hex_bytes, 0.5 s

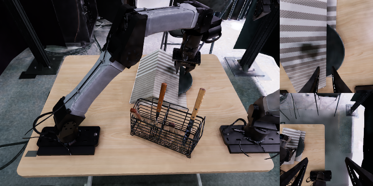R 428 252 565, 0 89 45, 100 -1 2, 95. L 173 471 541, -3 99 11, 98 5 -18, 31. Camera 552, 0 75 67, 100 -1 0

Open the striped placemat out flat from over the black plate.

8008008008008008000007F58128D585680480CB01
